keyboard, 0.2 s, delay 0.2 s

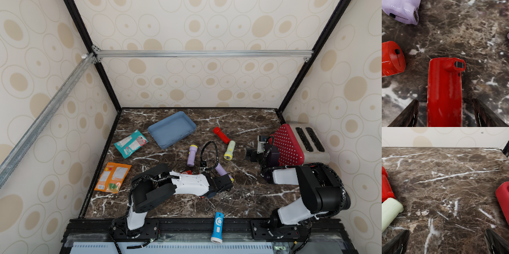R 363 810 505, 1 48 88, 100 -2 0, 93. L 65 859 324, -6 87 49, 100 2 9, 65. Camera 879, 0 78 63, 100 -1 0

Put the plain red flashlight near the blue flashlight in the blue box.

L> s1 e1 x42
